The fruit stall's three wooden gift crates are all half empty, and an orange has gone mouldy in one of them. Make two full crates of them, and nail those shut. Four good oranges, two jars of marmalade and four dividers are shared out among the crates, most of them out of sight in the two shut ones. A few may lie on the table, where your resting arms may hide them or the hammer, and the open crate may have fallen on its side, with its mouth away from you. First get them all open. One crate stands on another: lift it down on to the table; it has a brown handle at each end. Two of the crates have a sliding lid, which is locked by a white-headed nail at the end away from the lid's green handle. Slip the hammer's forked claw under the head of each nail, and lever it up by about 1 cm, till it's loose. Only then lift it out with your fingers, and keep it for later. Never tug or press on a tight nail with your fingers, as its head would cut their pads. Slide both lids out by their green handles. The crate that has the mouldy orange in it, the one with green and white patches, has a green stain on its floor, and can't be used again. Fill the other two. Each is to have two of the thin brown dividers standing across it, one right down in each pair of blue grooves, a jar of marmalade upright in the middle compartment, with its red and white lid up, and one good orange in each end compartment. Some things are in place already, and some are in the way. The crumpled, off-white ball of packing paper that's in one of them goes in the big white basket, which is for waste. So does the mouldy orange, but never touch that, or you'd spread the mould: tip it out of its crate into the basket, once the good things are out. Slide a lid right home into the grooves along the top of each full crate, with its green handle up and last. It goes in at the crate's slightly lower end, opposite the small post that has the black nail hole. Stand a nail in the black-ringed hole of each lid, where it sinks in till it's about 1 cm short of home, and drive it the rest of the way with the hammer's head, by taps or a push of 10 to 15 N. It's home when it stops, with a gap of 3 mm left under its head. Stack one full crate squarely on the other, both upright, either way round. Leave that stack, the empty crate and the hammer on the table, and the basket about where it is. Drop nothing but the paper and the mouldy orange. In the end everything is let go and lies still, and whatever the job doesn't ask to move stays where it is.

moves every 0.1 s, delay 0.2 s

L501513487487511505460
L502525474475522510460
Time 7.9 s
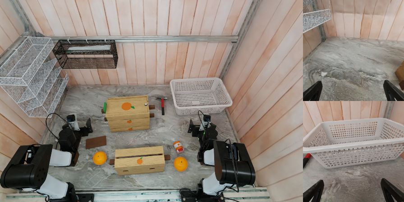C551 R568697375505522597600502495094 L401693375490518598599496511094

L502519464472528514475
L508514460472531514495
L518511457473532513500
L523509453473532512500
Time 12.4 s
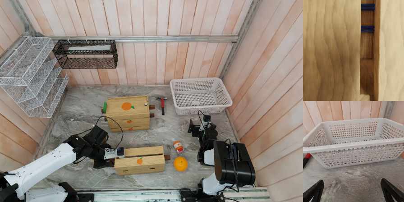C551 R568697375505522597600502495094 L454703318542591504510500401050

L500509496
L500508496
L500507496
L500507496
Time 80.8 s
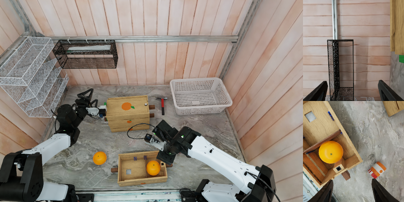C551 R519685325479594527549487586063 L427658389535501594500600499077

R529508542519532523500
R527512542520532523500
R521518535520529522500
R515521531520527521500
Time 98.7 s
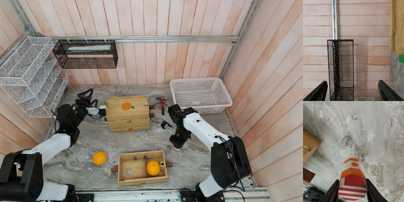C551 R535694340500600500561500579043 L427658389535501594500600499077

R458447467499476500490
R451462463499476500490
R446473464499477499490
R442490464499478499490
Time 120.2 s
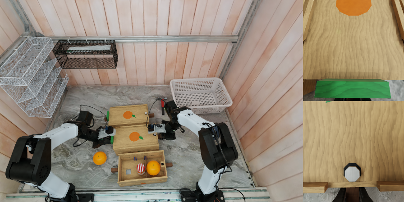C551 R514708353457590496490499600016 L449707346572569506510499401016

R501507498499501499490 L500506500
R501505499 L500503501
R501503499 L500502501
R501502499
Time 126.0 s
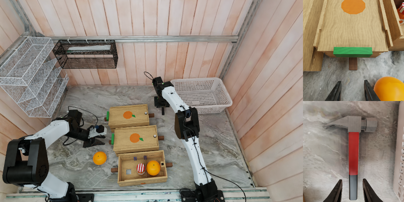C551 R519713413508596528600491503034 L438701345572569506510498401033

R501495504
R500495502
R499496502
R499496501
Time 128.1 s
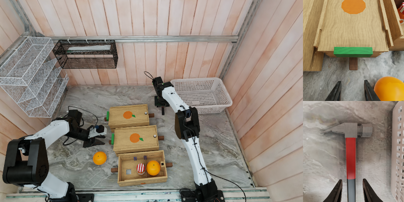C551 R519715414509595531599490501034 L438701345572569506510498400033

R499511503
R499509503
R499508502
R499508502
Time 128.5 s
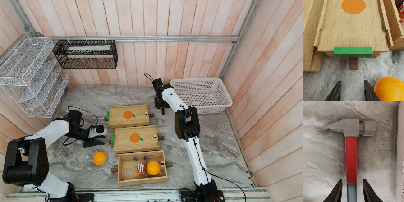C551 R519718414509595531599490501034 L438701345572569506510498400033

R500508501
R500507501
R499505501
R499504501
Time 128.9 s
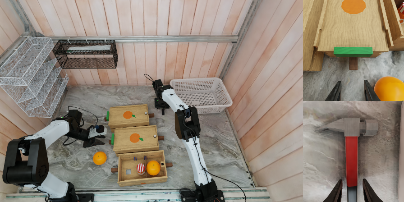C551 R519719414509595531599490501034 L438701345572569506510498400033

R500504501
R500504501
R500504500
R499503500
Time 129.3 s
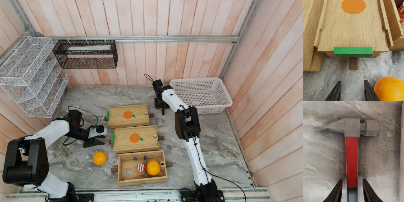C551 R519719414509594532600490501034 L438701345572569506510498400033

hold
hold
hold
hold
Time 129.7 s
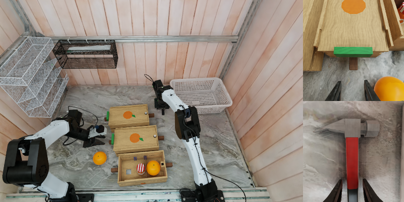C551 R519719414509594532600490501034 L438701345572569506510498400033

R501502499
R501502499
R500502499
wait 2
R501502499499500500466
R501501499499500500466
R500501499499500499484
R500501499499500499483
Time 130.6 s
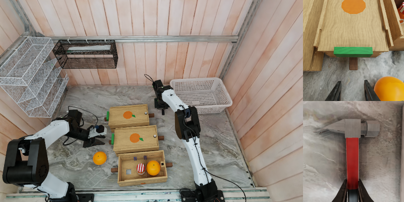C551 R519719414509594532600491501017 L438701345572569506510498400033

R501501499499500499483
R502501500
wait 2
R499502502
R499503504
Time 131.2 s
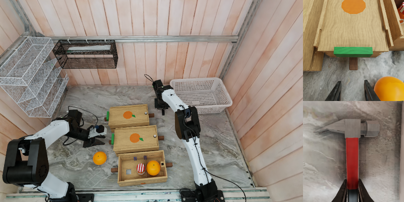C551 R519719413509595531599490501017 L438701345572569506510498400033

R499503504
R500503504
R500503503
R500502503
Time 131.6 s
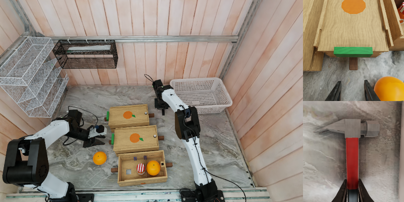C551 R519719413509595531599490501017 L438701345572569506510498400033

R500502502
R500502501
hold
hold
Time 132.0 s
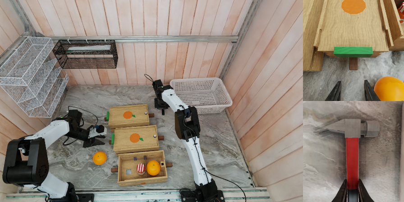C551 R519719414509594532600490501017 L438701345572569506510498400033

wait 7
R502491493497499499490
R504481487494497498490
R503466488493493498490
R501454491495488499490
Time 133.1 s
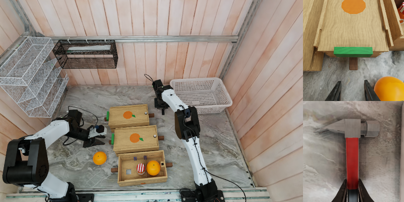C551 R520718413510595530599489501017 L438701345572569506510498400033

R500446493498484500490
R500446488497480501490
R503449480496478501490
R506449475495477502490
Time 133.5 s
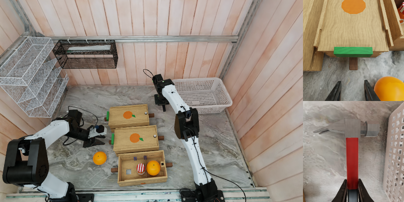C551 R520706413509595530598487514017 L438701345572569506510498400033

R509452468493476501490
R509442466495476503490
R507436467497476505490
R507435467499476506490
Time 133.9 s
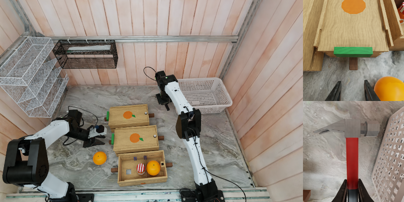C551 R523700407506597522593486535017 L438701345572569506510498400033

R507443466498476506490
R507451464498476506490
R508460460497475506490
R509465456497475507490
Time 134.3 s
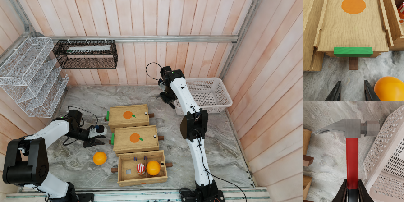C551 R528687399501598519583489554017 L438701345572569506510498400033

R509468456499475508490
R508469459502475510490
R507474462504474511490
R506479463505474511490
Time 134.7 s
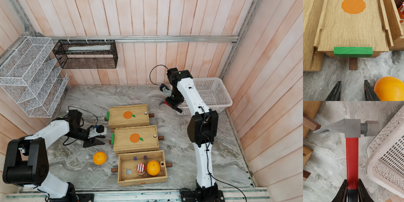C551 R534684385498600509570495571017 L438701345572569506510498400033

R505486464505474512490
R504491465505474512490
R503497467505475513490
R502501468506475513490
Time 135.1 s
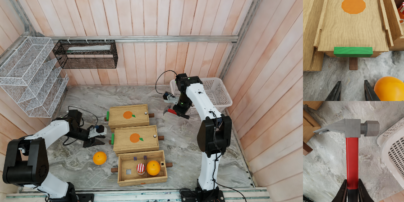C551 R541685373492600505552500585017 L438701345572569506510498400033

R500507470506476514490
R499510472506476514490
R497514476506477514490
R496518480507477514490
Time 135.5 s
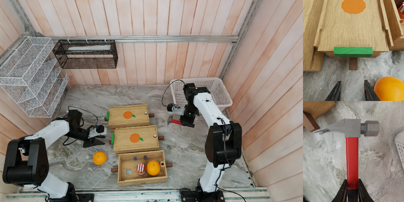C551 R546693362486599501534503594017 L438701345572569506510498400033

R492509487507482513490
R490507492507484513490
R488504496507486513490
R488506493506487513490
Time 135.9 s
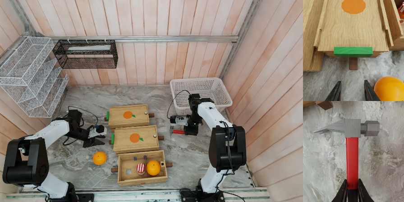C551 R549702357482598499517504598017 L438701345572569506510498400033

R488500493504491512490
R487499494504492512490
R487498496504493512490
R487499494503494511490
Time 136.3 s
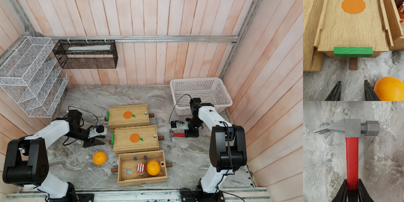C551 R550708356478598500507502600017 L438701345572569506510498400033

R487498494502494511490
R487498494501495511490
R487498494500495511490
R487499492499496510490
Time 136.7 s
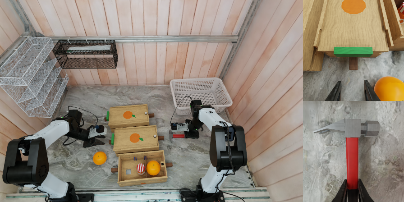C551 R550710357477597502502498600017 L438701345572569506510498400033

R487501490498496510490
R487500490497497510490
R487498490497498510490
R487496492498499510490
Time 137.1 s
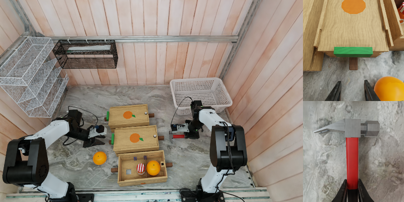C551 R550712357476597502499497600017 L438701345572569506510498400033

R487494491498499510490
R487494491497500510490
R487493491497500510490
R488494491497500509490
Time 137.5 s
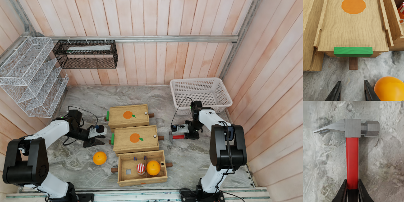C551 R550713357475597502498497600017 L438701345572569506510498400033

R490494492498499507490
R492495494499499505490
R495495497500500503490
R498495499
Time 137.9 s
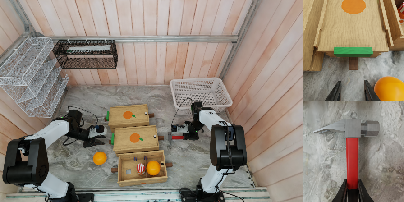C551 R547712355469595499498500600017 L438701345572569506510498400033

R499496501
R500497501
hold
hold
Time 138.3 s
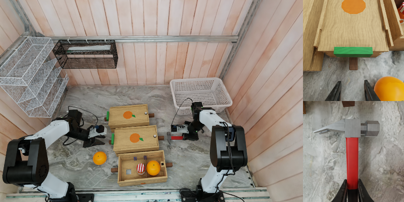C551 R547711354467594500498500600017 L438701345572569506510498400033

hold
R501505502
R501510503
R501514503
R501516504
R501515504
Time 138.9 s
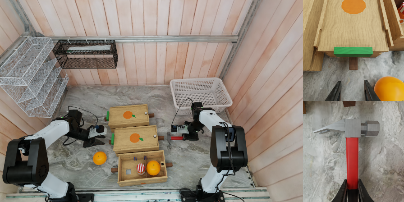C551 R547712354467594500498499600017 L438701345572569506510498400033

R501516504
R501517504
R501518503
R501516503
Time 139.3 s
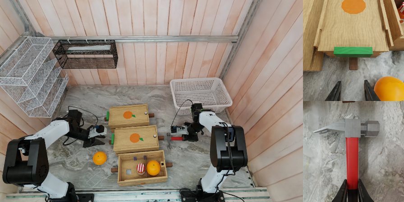C551 R547714354467594501498498600017 L438701345572569506510498400033

R501515502
R501514502
R501513501
R501511501
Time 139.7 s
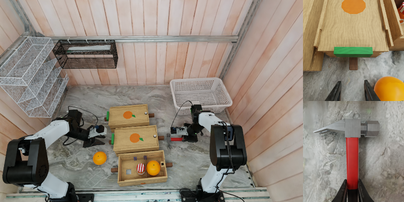C551 R547716354467594501498498600017 L438701345572569506510498400033

R501510502
R501510502
R501510501
R501508501
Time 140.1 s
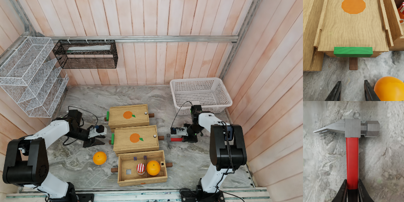C551 R547717354467594501498498600017 L438701345572569506510498400033

R501504501
R501502501
R501502500
R501502500
